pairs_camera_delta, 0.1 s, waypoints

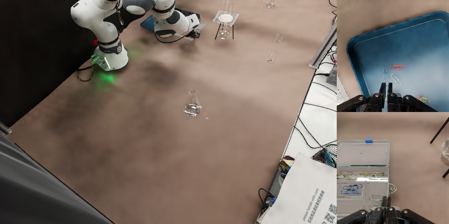R 162 -482 1377, 40 -3 92, 84 41 -35, 3. L -26 -632 1454, 8 56 83, -58 -64 49, 7. Camera 900, -7 -56 -82

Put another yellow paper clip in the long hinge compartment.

R: position x=+0 y=+0 z=+0 rotation rx=-0.1 ry=+0.2 rz=+0.1 grip=-3 | L: position x=+1 y=+0 z=+2 rotation rx=+0.1 ry=+0.1 rz=+0.3 grip=-1
